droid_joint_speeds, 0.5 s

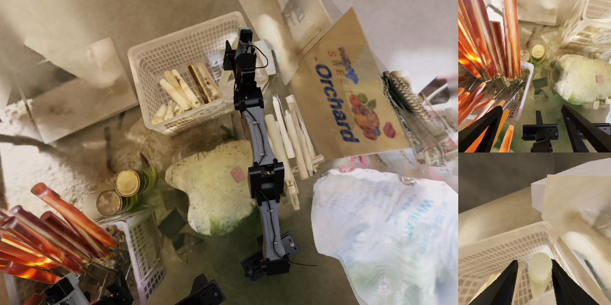R joints -23 162 144 0 -2 12, 698 -445 311, 88 -34 -32, -42 -88 -21, 51. L joints 13 76 98 -85 7 12, 271 201 517, 46 -1 -89, -1 -100 1, 92. Camera 345 -199 1118, 6 -4 -100, -53 -85 0

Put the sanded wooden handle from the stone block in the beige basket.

[0.00, 0.00, -0.01, 0.01, 0.01, 0.00, 0.42, 0.00, 0.00, 0.00, 0.00, 0.00, 0.00, 0.00]
